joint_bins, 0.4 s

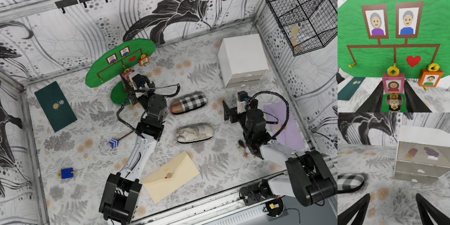R joints 3 85 20 40 6 -1, 372 -303 80, 90 -6 -43, -4 -100 6, 92. L joints -37 120 85 30 -55 -3, 527 84 251, 95 32 -2, 31 -95 -3, 37. Camera 116 69 1112, 27 -9 -96, -31 -95 0

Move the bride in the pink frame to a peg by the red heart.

128 128 128 128 128 128 255 128 131 133 126 128 128 0
